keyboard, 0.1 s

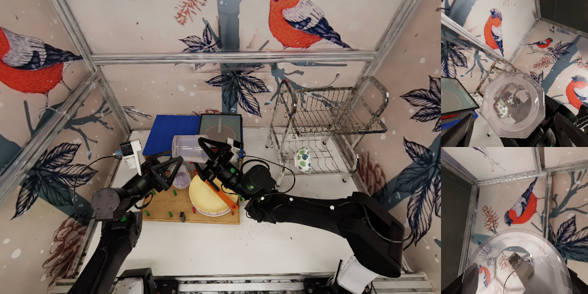R -67 440 357, -77 -35 53, -37 93 8, 79. L -130 436 330, 75 -28 60, 38 -57 -73, 87. Camera 797, -1 77 64, 100 1 0

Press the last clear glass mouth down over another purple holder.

R> x11 L> d2 r1 w2
